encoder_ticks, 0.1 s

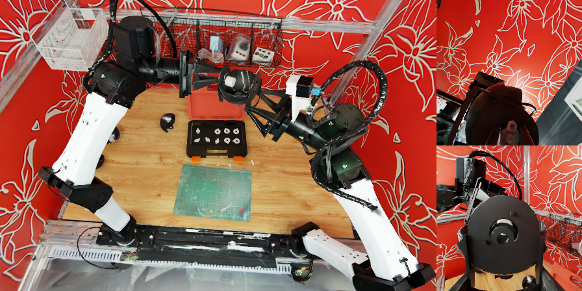R joints 27 56 69 -4 -37 9, 225 -83 500, 45 88 14, 89 -45 -5, 59. L joints -28 93 123 -42 56 -105, 269 6 533, 10 -99 -12, 42 -7 90, 16. Camera -153 -9 897, 54 1 -84, 6 -100 2
2351,2681,2837,2006,1629,2150,59,1727,3103,3449,1570,2681,850,16

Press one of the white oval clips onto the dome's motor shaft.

2353,2681,2837,2007,1627,2148,47,1724,3103,3450,1574,2683,846,11
